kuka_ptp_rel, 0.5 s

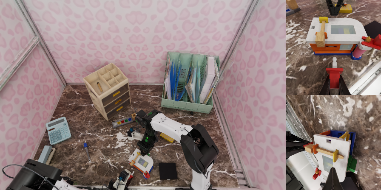R joints 42 106 76 -68 -27 -17, 177 -46 94, -41 26 -88, 73 -48 -48, 0. L joints -105 88 22 6 -53 -57, 64 27 45, 70 -49 -52, -56 -83 2, 15. Camera -103 -57 912, 63 2 -77, 1 -100 -1

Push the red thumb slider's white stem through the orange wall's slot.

L: PTP_REL {A1 2.12, A2 3.60, A3 -1.07, A4 7.62, A5 1.11, A6 3.28}
L: GRIP(0.0)
